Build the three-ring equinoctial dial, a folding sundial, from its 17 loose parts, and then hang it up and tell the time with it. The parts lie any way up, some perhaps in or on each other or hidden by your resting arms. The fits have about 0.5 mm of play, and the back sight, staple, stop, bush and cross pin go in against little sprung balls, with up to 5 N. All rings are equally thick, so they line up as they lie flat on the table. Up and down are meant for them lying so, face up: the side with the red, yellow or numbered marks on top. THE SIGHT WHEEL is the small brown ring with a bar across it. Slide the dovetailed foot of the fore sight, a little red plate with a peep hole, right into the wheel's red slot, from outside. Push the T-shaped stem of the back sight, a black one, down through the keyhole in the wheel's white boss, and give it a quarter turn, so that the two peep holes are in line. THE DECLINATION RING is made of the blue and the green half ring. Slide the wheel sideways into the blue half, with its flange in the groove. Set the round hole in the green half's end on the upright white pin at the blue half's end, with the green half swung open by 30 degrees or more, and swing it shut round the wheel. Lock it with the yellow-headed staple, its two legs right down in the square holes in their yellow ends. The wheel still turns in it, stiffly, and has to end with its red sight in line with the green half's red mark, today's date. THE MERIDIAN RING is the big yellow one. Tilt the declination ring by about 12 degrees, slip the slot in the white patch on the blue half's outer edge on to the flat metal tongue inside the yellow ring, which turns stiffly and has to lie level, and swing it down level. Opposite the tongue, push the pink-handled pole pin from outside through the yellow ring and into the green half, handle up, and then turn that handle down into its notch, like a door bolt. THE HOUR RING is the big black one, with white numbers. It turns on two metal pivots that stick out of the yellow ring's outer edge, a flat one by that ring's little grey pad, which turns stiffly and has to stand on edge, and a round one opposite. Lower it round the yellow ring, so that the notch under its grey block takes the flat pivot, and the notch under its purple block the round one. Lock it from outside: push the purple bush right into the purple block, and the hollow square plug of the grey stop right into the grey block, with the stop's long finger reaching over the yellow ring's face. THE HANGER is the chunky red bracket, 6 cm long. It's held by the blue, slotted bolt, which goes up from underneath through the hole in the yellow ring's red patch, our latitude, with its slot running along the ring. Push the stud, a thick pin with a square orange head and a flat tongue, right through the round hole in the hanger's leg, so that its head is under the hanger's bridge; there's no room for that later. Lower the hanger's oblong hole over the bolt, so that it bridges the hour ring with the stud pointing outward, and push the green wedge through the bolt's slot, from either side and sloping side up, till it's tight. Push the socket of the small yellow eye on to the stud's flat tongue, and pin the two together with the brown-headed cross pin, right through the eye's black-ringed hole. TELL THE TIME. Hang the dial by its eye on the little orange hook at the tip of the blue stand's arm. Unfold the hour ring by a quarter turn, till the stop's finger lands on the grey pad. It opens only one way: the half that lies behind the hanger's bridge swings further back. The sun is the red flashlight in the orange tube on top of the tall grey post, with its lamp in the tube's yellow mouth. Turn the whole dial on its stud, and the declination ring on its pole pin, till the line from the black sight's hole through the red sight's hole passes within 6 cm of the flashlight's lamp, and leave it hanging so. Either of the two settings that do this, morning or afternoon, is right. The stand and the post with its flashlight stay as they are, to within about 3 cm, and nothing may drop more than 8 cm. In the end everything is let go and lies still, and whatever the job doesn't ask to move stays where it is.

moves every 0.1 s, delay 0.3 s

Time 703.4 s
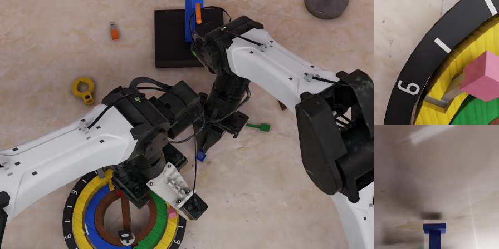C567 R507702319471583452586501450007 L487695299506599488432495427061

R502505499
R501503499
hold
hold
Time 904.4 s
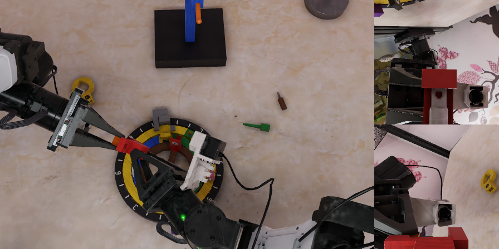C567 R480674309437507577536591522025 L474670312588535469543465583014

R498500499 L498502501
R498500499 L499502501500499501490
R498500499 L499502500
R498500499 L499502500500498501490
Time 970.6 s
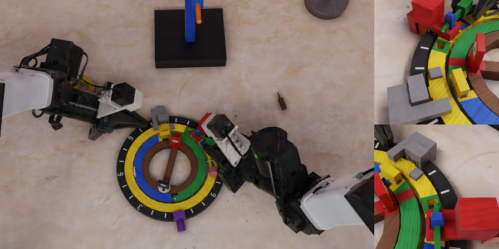C567 R511704324437554556565497576025 L480706334587549492491501400000

R498496503 L496508493496499505500
R498496502 L498505494497500503500
R502494498 L499502495497500502500
R506493494501499500500 L499500495
R512489488 L499500495
R518492481498498499500 L499500495
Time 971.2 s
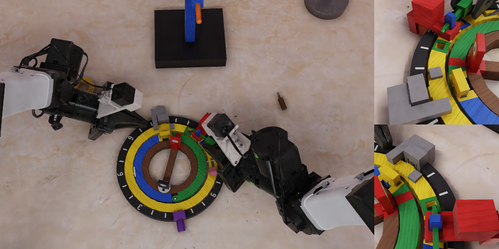C567 R511703324437554557566497575025 L480706334587549492491501400000

R517491476498495499500 L499500495
R512489472499491500500 L499500495
R502490470500486500500 L499500495
R495493470500483500500 L499500495
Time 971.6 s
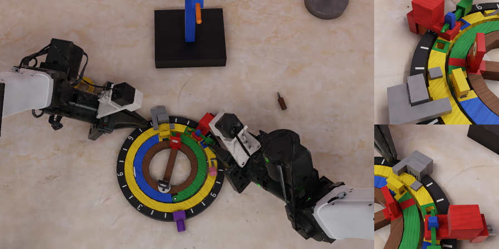C567 R514696322436549559566496575025 L480706334587549492491500400000

R492496470500482500500 L494497494497500502500
R492497469500481500500 L489494493497501502500
R494499468498483499500 L481490495496500502500
R496501469497484499500 L475486500497498502500
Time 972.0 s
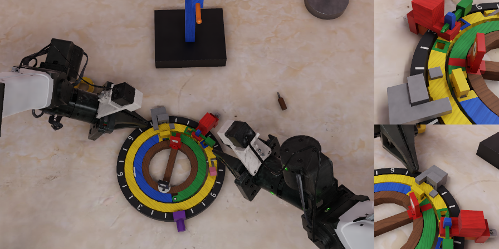C567 R514688316429543555559495581025 L480706334587549492491501400000

R500500470494490496500 L478482504498494504540
R504498471491496494500 L486478508500491506540
R509496473488502491500 L505472507501488507539
R514496478486508489500 L520466507502485507516
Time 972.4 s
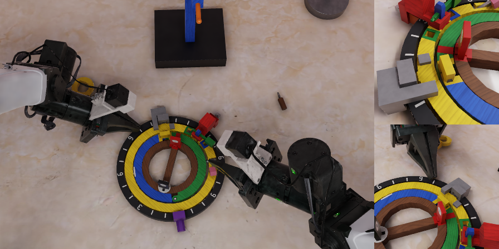C567 R512683310421540546549495587025 L475706332584553490491494401007

R521499480485513487500 L531464509504483508508
R528504479484515485500 L536465511504481507500
R536506476485516485500 L535466514504479507500
R540506475486516484500 L532465518504477507500
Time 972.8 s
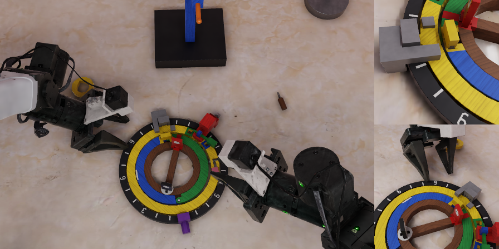C567 R513675303422543545548497588025 L472707329574567495504488401054

R542508482488515484500 L533464518505477507500
R544511491489514483500 L534464515504477507500
R546520505489515481500 L535463514504477506500
R547526513488514479500 L539461511503478505500
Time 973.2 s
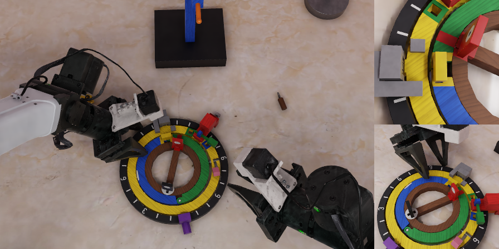C567 R521669295431552550559501581025 L479706325559581503522487403054

R534523510490509484500 L531462513504483500500
R532520508490506485500 L530461515505483500500
R533517508490505486500 L530463512504482501500
R526511506492504489500 L529465512504486498500
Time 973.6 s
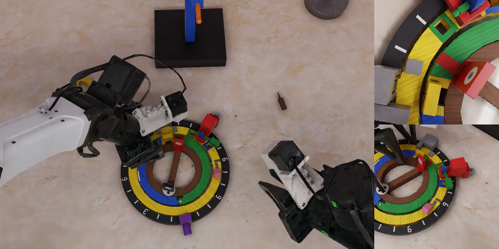C567 R532670297445562555570499571025 L485705324542590510539492408054

R528511504490503490500 L534468508502486500500
R530511501489503490500 L533474505500483503500
R526509501490503492500 L529476507500486500500
R526510497488502493500 L532475503501485500500
